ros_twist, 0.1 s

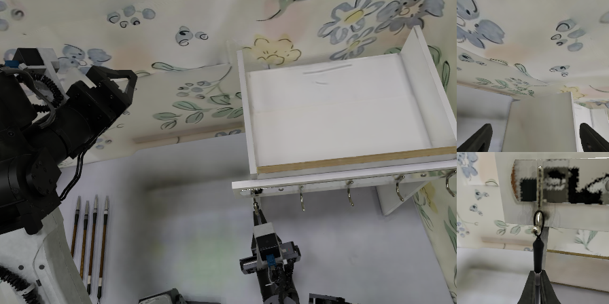R 183 37 254, 96 27 -3, 27 -96 0, 6. L 325 253 455, 83 -23 -51, 19 -74 65, 88. Camera 38 5 881, 40 14 -91, 5 -99 -13

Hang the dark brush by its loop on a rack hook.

right_twist: {linear: {x: -0.003, y: -0.003, z: -0.002}, angular: {x: 0.02, y: 0.00, z: 0.02}}
right_gripper: {position: 0.000}
left_twist: {linear: {x: 0.000, y: 0.000, z: 0.000}, angular: {x: 0.00, y: 0.00, z: 0.00}}
left_gripper: {position: 0.089}
